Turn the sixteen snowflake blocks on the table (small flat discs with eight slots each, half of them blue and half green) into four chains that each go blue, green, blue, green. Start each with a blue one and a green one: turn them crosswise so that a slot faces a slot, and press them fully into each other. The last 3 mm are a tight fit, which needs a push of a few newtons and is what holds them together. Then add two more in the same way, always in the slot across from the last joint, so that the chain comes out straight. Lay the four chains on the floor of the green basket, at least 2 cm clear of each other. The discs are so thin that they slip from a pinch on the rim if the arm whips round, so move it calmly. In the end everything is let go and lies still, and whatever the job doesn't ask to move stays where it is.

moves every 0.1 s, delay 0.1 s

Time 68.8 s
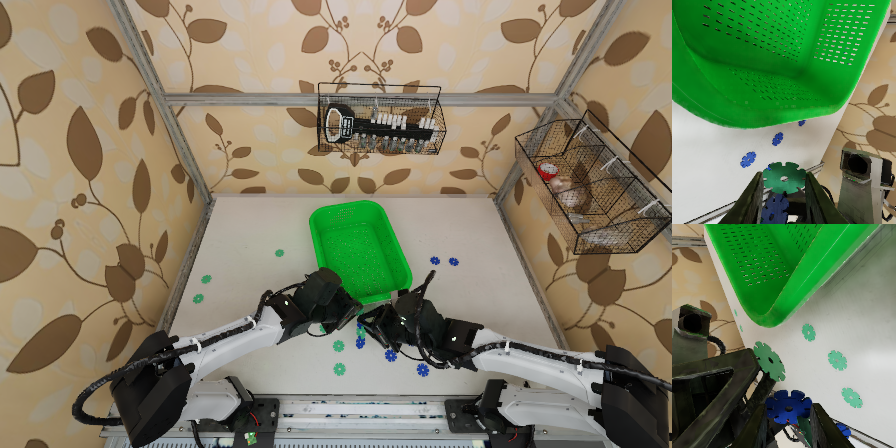C550 R512687325429559538548580465031 L511689334566569530558428538031

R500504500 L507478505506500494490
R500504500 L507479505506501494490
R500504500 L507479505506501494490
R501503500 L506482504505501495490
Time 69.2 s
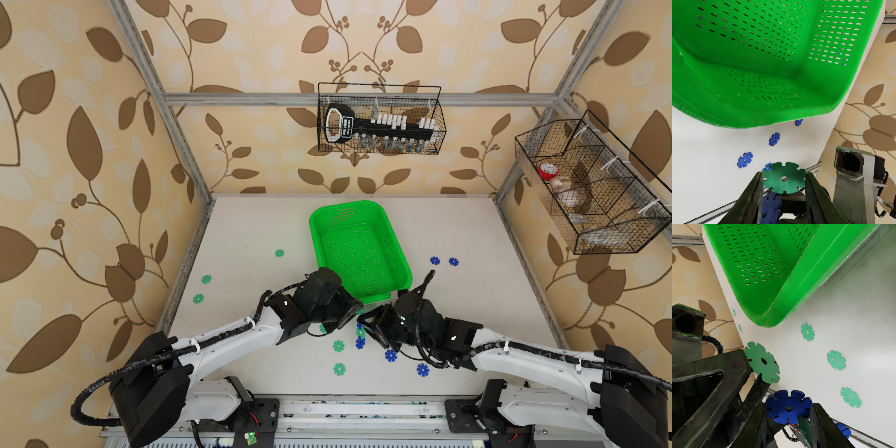C550 R511688325429560538549580465031 L511687335567567531557426537031

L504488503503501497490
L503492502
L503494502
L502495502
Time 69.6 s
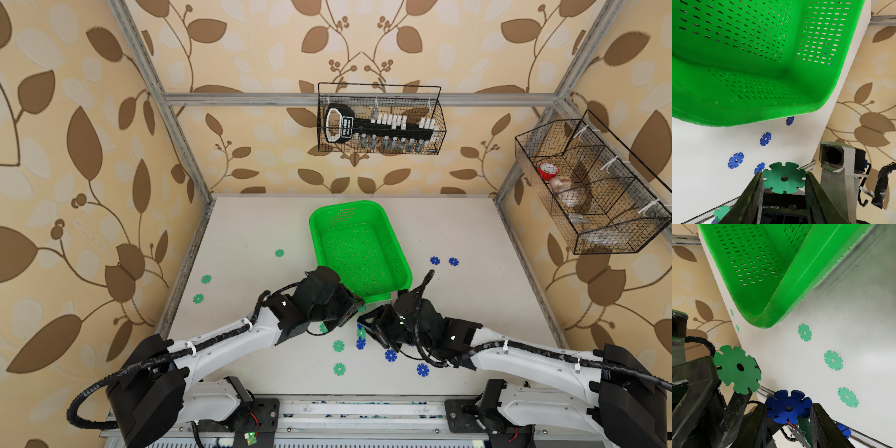C550 R512688325430561537550579465031 L512685335569564533554424535031

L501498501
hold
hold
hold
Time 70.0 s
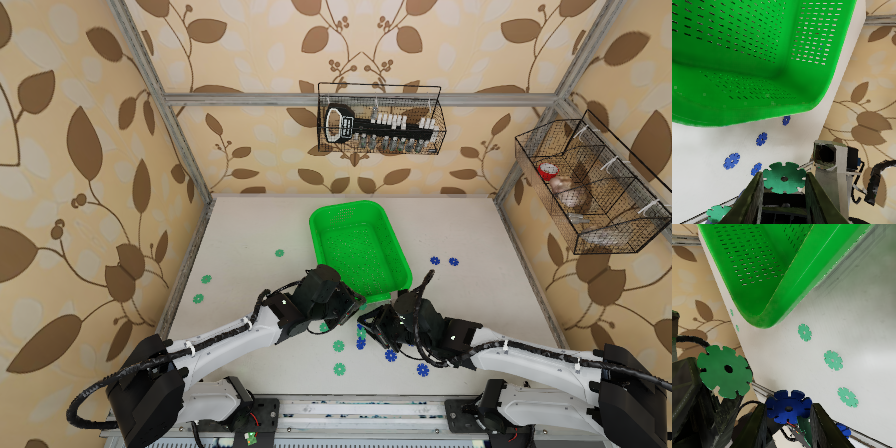C550 R512688325430561537550579465031 L513683336570563533554423533031

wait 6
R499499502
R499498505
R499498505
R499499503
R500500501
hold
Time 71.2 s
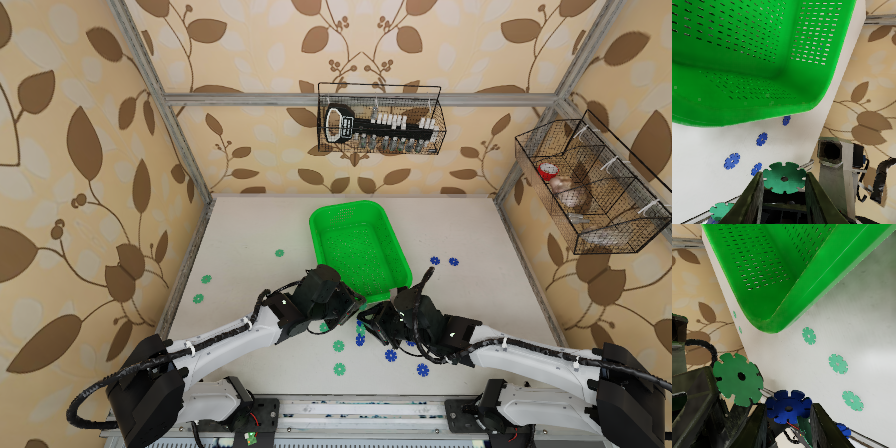C550 R511687327430560538549580465031 L513683336570563533554423533031

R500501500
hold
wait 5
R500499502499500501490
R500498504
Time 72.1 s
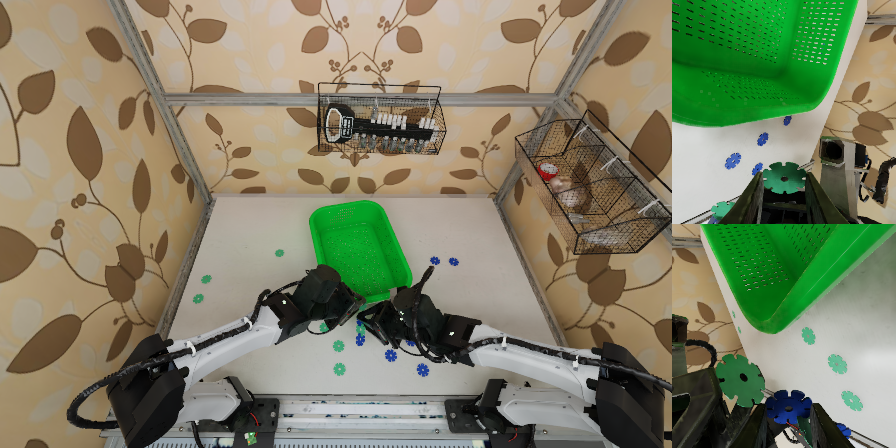C550 R511687327430561537550579464031 L513684336570564533554423534031

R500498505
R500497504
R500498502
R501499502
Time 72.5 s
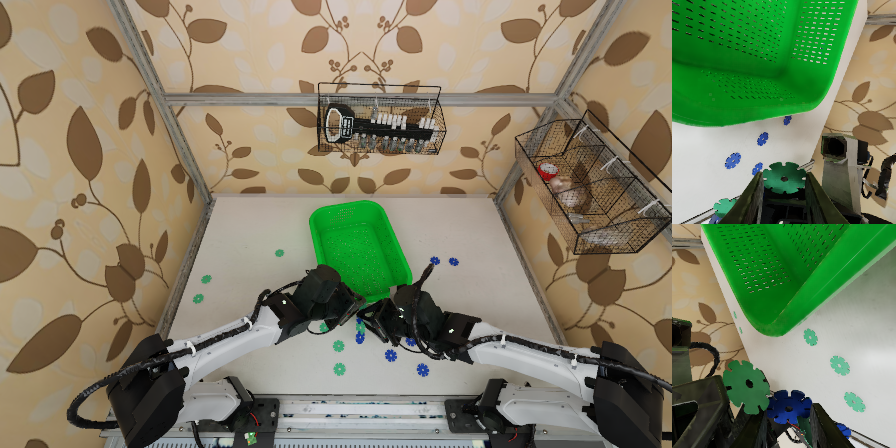C550 R511687328429560537549579464031 L513684336570564533554423534031

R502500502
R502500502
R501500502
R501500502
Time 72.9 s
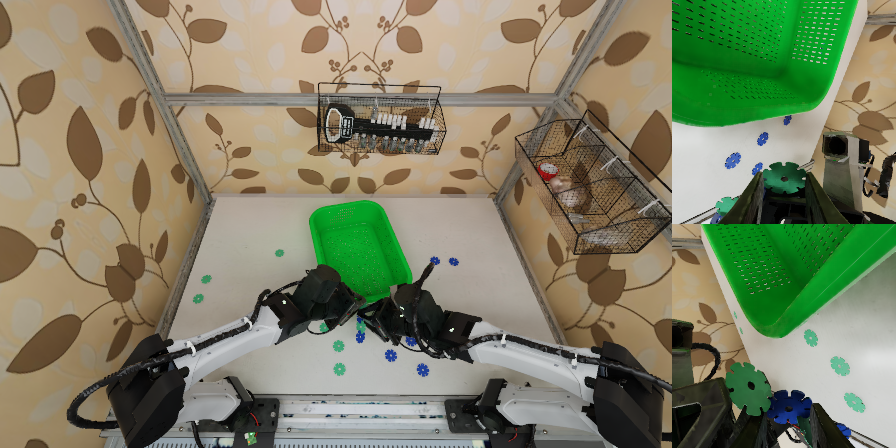C550 R512687328429560537549579464031 L513684336570564533554423534031

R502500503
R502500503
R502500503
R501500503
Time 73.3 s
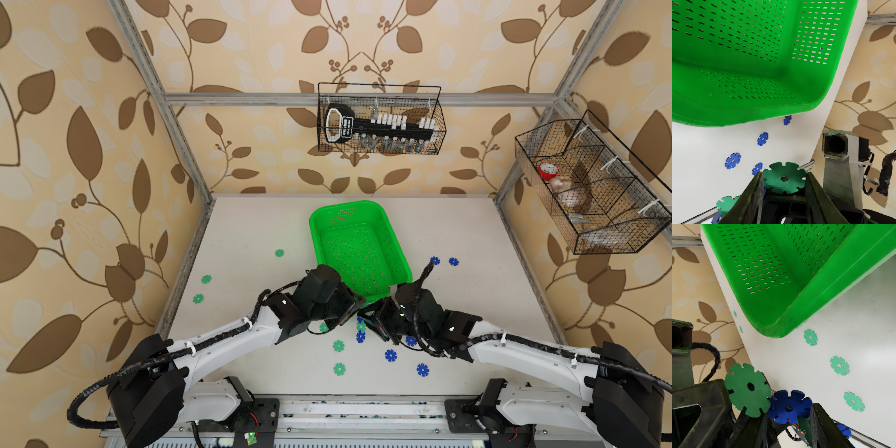C550 R512687328429560536549579464031 L513684336570564533554423534031

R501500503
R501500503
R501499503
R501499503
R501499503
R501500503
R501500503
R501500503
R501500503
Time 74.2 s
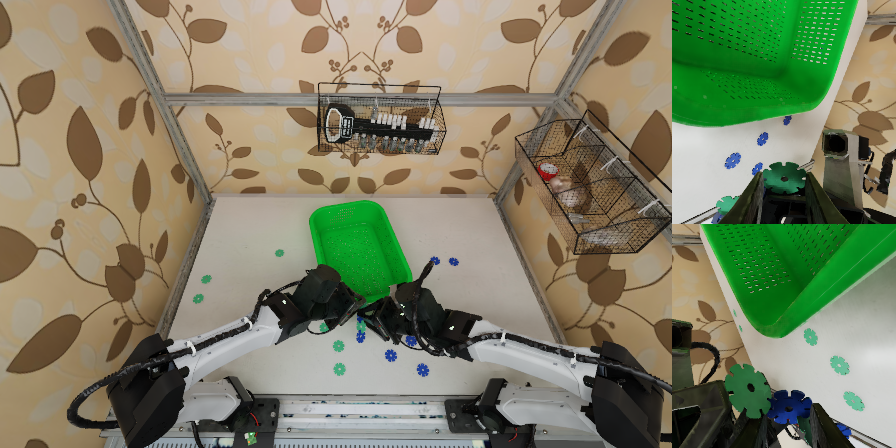C550 R512687329428560535549579464031 L513684336570564533554423534031

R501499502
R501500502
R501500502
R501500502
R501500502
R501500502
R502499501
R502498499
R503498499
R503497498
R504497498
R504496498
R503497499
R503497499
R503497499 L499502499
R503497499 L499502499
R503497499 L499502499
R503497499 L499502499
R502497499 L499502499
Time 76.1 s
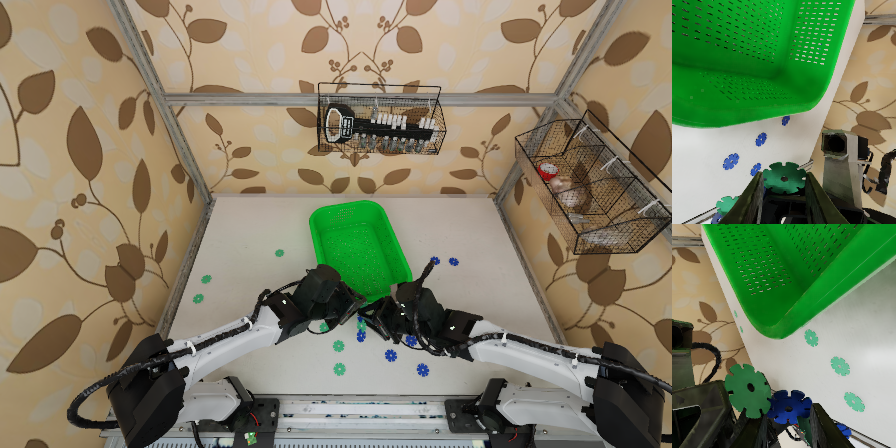C550 R512686329429560536549579464031 L513683336570563534554422533031

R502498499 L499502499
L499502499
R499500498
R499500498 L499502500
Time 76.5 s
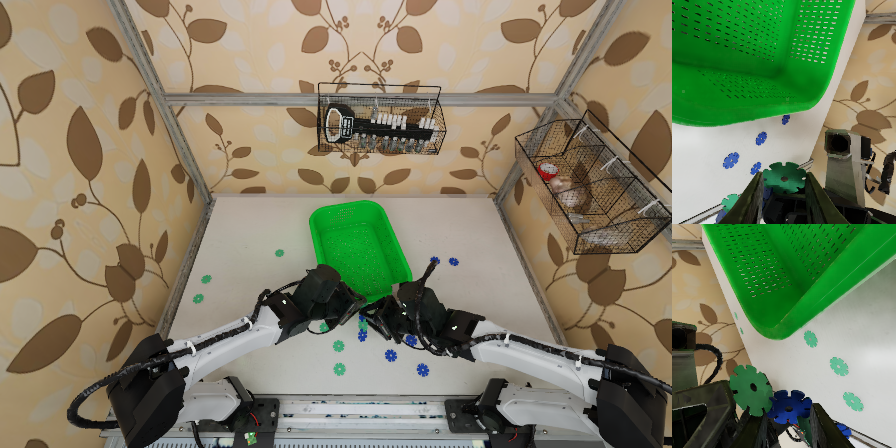C550 R513686329429560537549579464031 L513683336570563533554423533031

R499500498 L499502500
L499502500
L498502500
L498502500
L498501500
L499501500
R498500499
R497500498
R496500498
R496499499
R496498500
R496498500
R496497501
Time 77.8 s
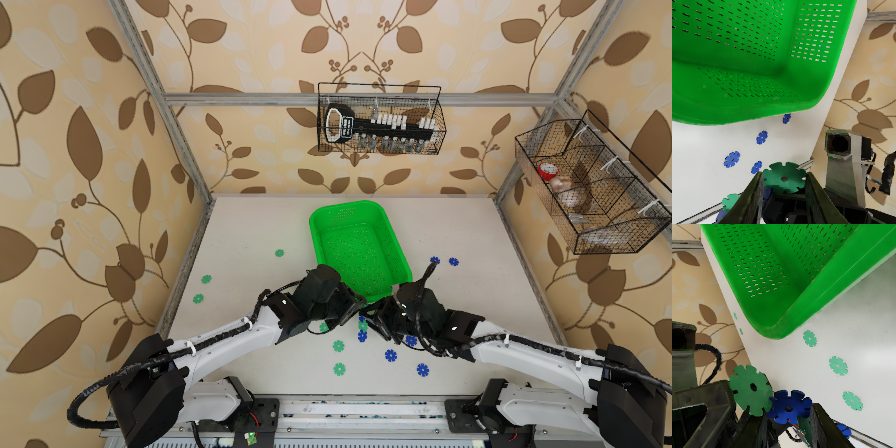C550 R513686329430561537549579463031 L513684335570563532554423533031

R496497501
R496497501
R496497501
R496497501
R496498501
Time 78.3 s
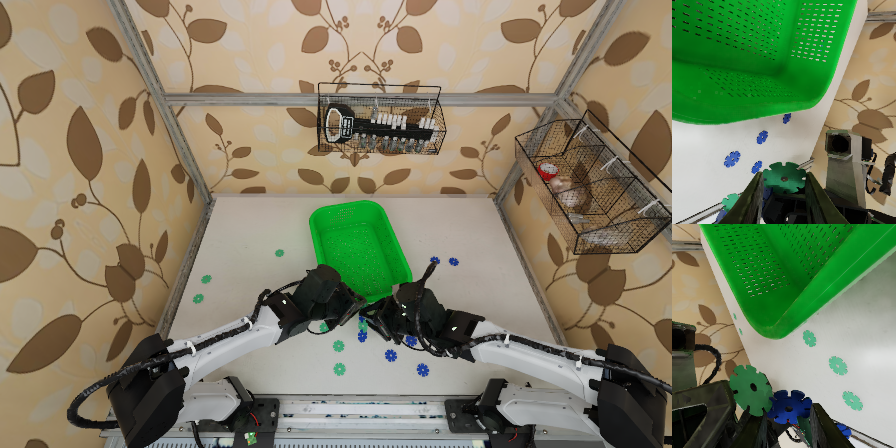C550 R513686329430561537549579463031 L513684335570564532554423534031

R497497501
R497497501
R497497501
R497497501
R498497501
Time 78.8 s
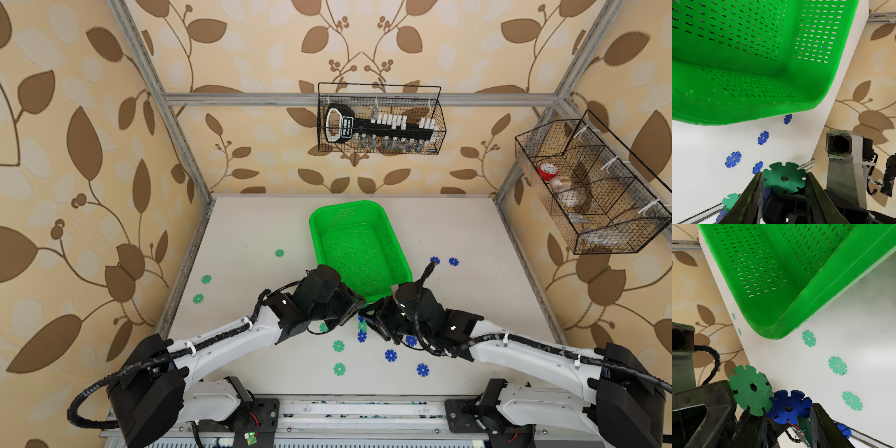C550 R513686329430562536550578463031 L513684335570564532555423534031

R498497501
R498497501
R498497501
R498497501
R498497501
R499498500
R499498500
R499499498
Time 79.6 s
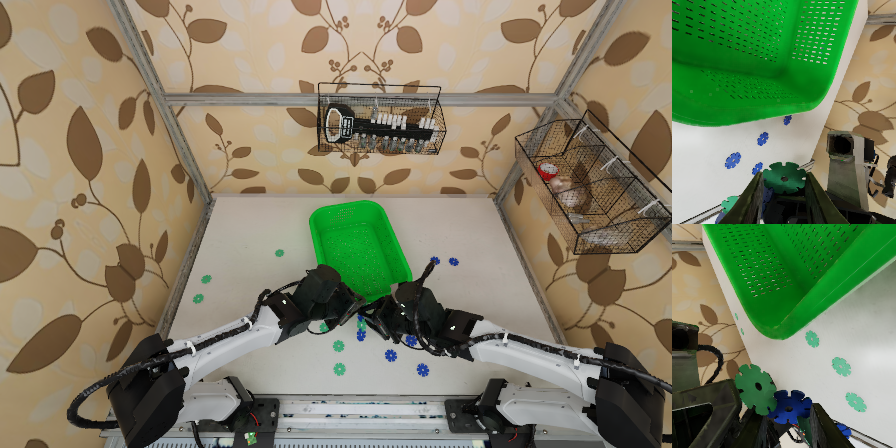C550 R512686329430561537549579463031 L513684336570564533554423534031

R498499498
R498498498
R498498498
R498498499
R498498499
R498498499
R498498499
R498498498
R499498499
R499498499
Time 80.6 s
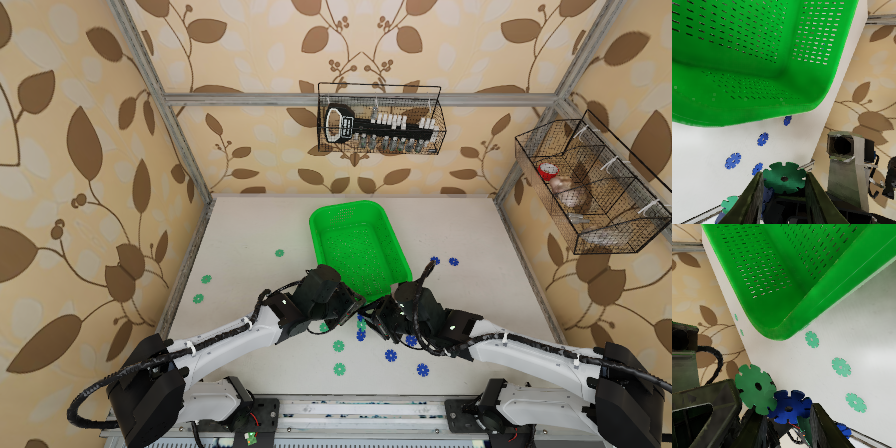C550 R512686329430561537549579463031 L513684336569564533554423534031

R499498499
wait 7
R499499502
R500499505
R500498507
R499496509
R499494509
